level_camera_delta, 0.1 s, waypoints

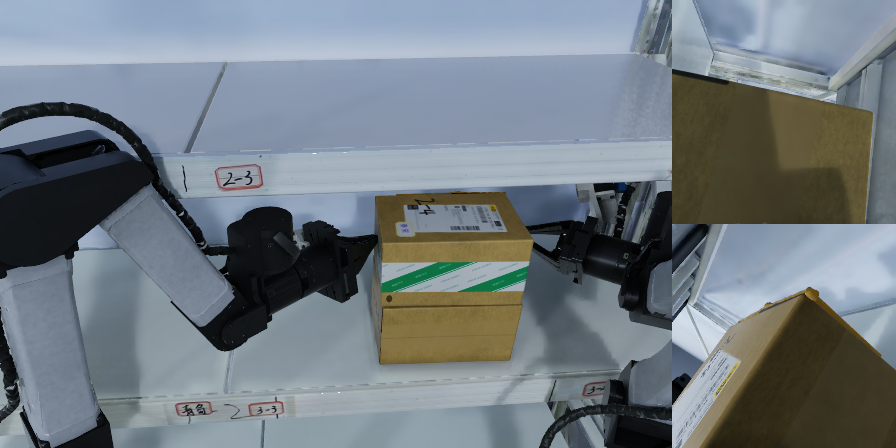R 263 390 626, -81 2 58, 40 75 52, 0. L 48 399 624, 75 1 66, -14 -97 18, 0. Camera 573, 0 51 86, 100 0 0

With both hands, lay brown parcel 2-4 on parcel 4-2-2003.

R486505485500490499500 L516495487502507499500
